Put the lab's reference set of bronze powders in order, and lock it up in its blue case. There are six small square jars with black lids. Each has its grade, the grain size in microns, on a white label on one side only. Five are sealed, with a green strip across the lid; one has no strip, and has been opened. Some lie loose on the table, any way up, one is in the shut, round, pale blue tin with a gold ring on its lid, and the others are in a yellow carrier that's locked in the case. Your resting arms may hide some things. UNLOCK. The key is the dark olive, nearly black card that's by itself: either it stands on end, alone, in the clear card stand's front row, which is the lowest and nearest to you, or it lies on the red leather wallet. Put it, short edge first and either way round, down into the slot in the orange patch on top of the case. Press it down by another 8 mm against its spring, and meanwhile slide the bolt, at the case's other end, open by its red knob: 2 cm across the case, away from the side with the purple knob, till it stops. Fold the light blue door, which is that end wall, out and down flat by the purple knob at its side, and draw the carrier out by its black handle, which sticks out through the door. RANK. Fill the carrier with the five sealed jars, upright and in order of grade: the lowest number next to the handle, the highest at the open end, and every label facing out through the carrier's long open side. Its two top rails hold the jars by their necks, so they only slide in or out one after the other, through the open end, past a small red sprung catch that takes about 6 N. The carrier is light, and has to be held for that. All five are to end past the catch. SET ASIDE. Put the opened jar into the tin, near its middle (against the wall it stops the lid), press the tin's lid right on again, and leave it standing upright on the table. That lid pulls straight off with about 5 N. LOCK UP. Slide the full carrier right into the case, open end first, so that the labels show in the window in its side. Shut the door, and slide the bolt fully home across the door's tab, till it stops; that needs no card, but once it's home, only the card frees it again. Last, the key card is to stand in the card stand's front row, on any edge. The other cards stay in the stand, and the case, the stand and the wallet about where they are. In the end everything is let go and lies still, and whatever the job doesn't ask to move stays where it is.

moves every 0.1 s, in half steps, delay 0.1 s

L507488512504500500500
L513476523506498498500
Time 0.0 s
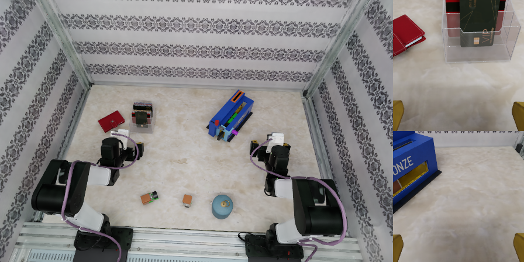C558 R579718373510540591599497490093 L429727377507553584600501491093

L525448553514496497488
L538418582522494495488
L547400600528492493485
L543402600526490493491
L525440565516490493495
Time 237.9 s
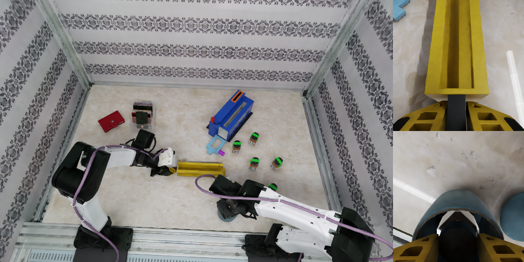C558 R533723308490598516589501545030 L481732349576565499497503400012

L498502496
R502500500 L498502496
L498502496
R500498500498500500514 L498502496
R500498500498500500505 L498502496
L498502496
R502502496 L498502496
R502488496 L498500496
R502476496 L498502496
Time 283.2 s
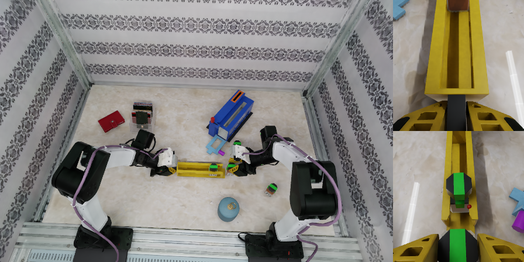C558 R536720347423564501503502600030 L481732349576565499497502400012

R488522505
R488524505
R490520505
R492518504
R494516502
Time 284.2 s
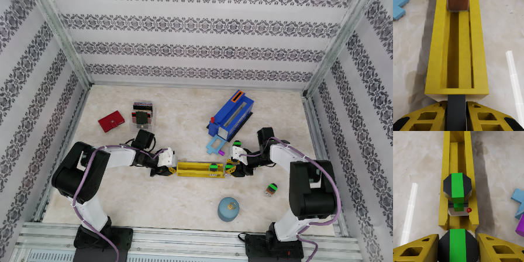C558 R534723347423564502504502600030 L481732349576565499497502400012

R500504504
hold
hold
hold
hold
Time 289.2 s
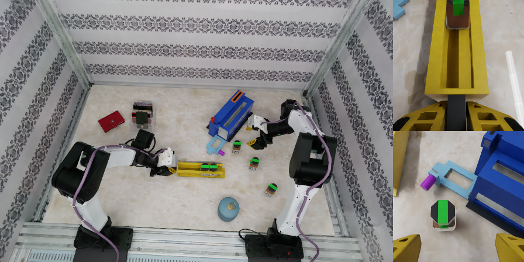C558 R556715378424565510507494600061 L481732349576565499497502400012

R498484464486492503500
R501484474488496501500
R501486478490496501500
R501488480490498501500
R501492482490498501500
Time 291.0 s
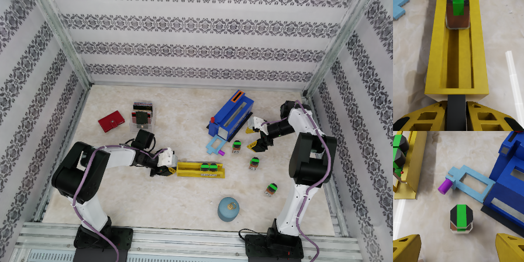C558 R554714374423564502502500600062 L481732349576565499497502400012

R489534511
R484540509
R474548509
R471550512
R473548513
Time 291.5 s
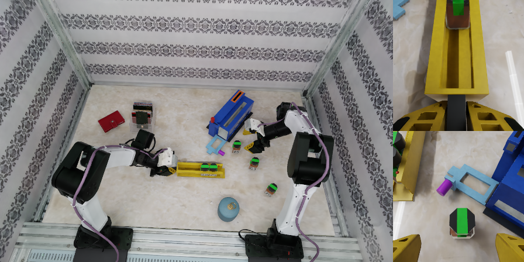C558 R552717374424564501502501600062 L481732349576565499497502400012

R479542513
R481536515
R483530515
R481530513
R481530511
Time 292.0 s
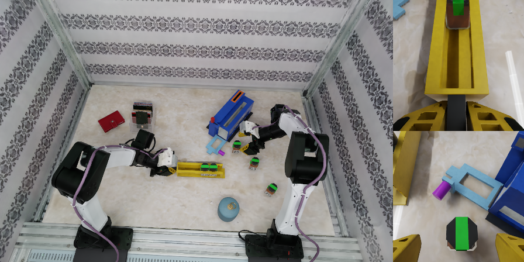C558 R548721374424565502502500600062 L481732349576565499497502400012

R480532509
R485528511
R489524511
R493520510
R492518508
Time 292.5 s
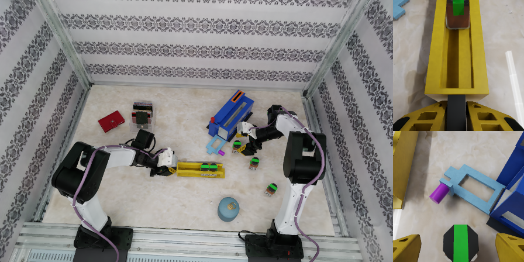C558 R546723374424565502503500600062 L481732349576565499497502400012

R492518506
R492516506
R494508506
R498500506
R498498502
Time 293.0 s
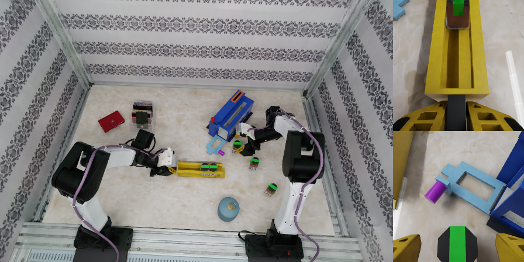C558 R546726375424565502503500600062 L481732349576565499497502400012

hold
hold
R498496498
R498496498
R500496498
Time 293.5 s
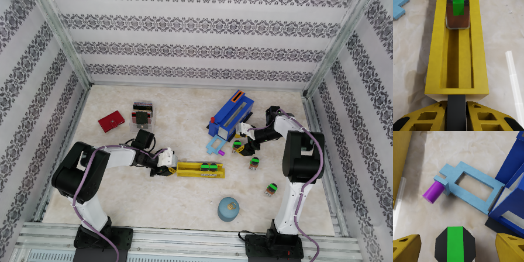C558 R545726376424565503504500600062 L481732349576565499497502400012

hold
hold
R500498498500500500460
R500498498500500500460
R500498498500500500460
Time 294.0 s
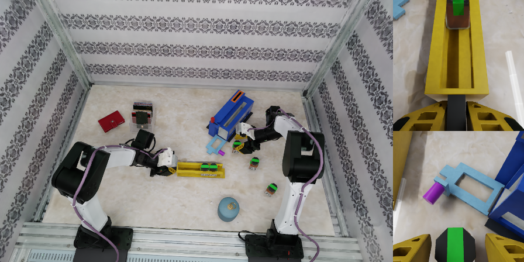C558 R545726375423564503504500600037 L481732349576565499497502400012

R502498500500500500471
R502498500500500500472
R500498500500500500472
R500484500
R500470500
R497452478
R492432456
R484438431
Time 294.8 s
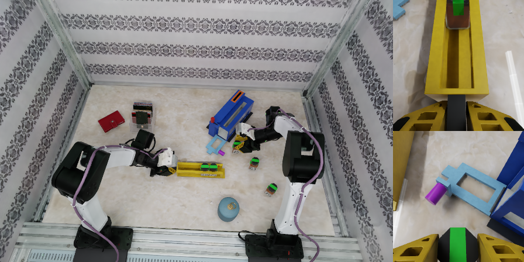C558 R545725374423564502504501600030 L481732349576565499497502400012

R480450415
R478474415
R483484447
R488486467510502499490
R491484478514502499490
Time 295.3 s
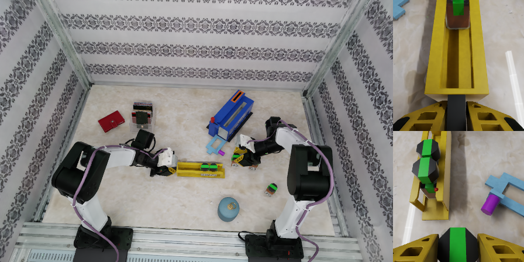C558 R542721357423564499503506600030 L481732349576565499497502400012

R489482477512502499490
R489482483512500499490
R491482490512500499490
R494484494512502499490
R496484496512502499490
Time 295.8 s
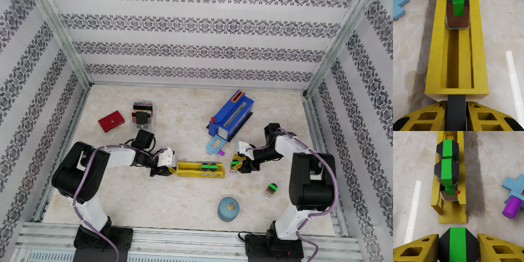C558 R540721350423564499503505600030 L481732349576565499497502400012

R494484496512502499490
R494484496512500499490
R494484496512500499490
R496482502512500499490
R498482508512502499490
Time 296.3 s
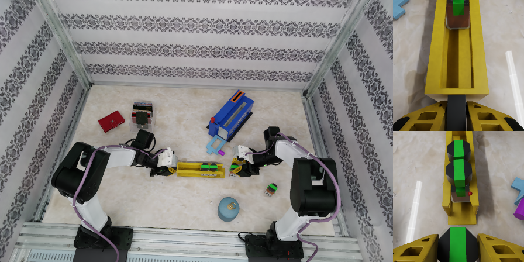C558 R539722346423564499503505600030 L481732349576565499497502400012

R499482512512502499490
R499484512510500499490
R499484512510500499490
R499484512510500499490
R499484512510500499490
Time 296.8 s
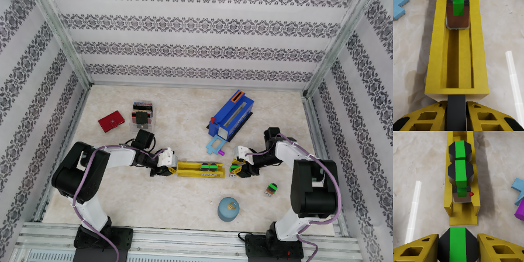C558 R539721346423564500504504600030 L481732349576565499497502400012

R499488510508500500490
R500494508
R500498506
R500498504
R500498504
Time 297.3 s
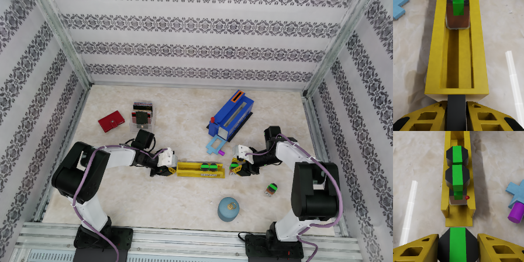C558 R539720347423564503503500600030 L481732349576565499497502400012

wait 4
R490504503
R482508501
R478512501
R480516499
R488518495
R493522490
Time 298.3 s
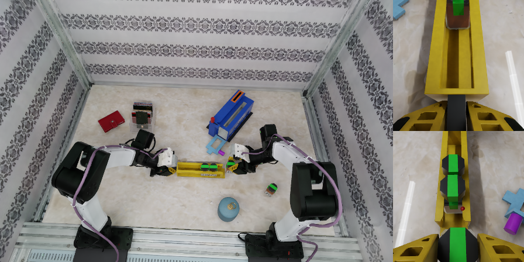C558 R535719349423564503502498600030 L481732349576565499497502400012

R495528488494502500490
R495530488
R493532488
R495530488494502498490
R499528486492502498490
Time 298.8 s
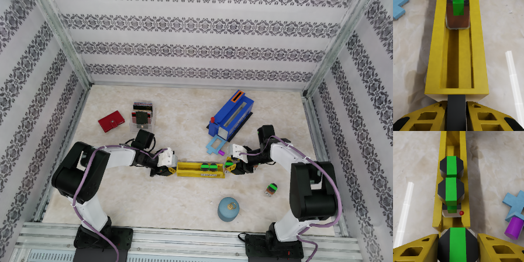C558 R534720349423564504503497600030 L481732349576565499497502400012

R501526486492502498490
R503526486492500498490
R503526486492500498490
R503526484492500498490
R503524486492500498490
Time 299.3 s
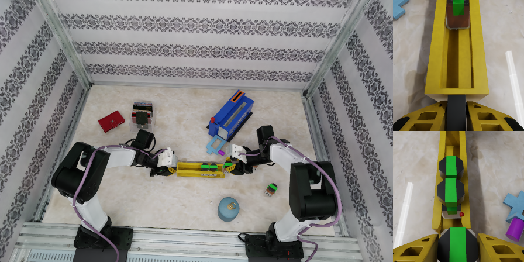C558 R533721349423563504504498600030 L481732349576565499497502400012

R501518490494500498490
R502510498
R502504500
hold
hold
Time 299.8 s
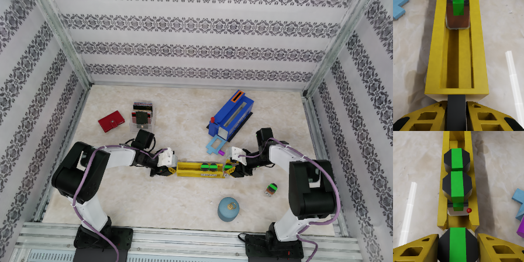C558 R533724347423564502504501600030 L481732349576565499497502400012

hold
R500508502
R498516502
R498514502
R498508500
R490506501
R480506499
R470506500
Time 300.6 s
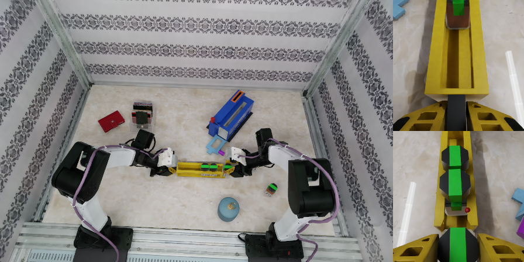C558 R533725348423564503503500600030 L481732349576565499497502400012

R468504498498500502490
R466498500500498508490
R466494500503494512490
R462492500503494514490
R458490500501494514490
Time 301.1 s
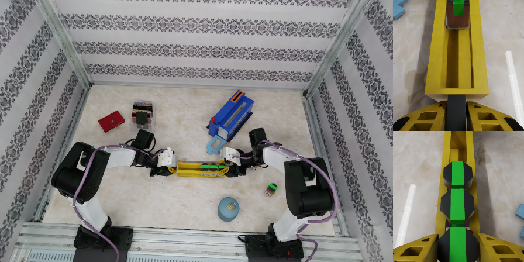C558 R527725348422562502501498600030 L481732349576565499497501400012

R460490500503496512490
R460490502503496510490
R462492502502496508490
R462492502502496508490
R464492502502498508490
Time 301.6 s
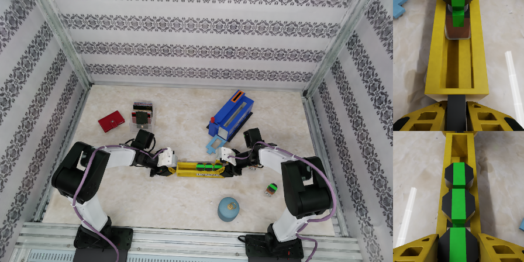C558 R522725348421561501500499600030 L481732349576565499497501400012

R466494502502498506490
R470494502502498506490
R476494501502498506490
R484494503502498506490
R488494503502498506490
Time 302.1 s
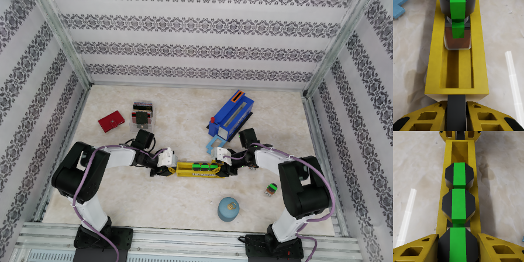C558 R519725348421561501500499600030 L481732349576565499497501400012

R488494501502498506490
R488494501502498506490
R490494501502498506490
R490494501502496506490
R490494501504496506490
